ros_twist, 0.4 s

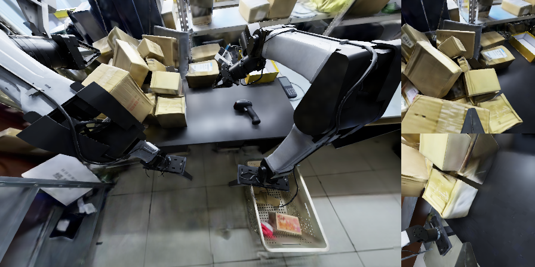R 325 21 201, -2 77 -64, 54 -53 -66, 0. L 219 365 388, 88 -15 -45, -14 -99 4, 0. Camera -86 -6 551, 44 13 -89, 15 -99 -7

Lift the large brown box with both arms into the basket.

right_twist: {linear: {x: 0.005, y: 0.274, z: 0.055}, angular: {x: 0.53, y: -0.46, z: 0.61}}
right_gripper: {position: 0.000}
left_twist: {linear: {x: -0.146, y: 0.158, z: -0.038}, angular: {x: 0.04, y: -0.03, z: 0.80}}
left_gripper: {position: 0.000}
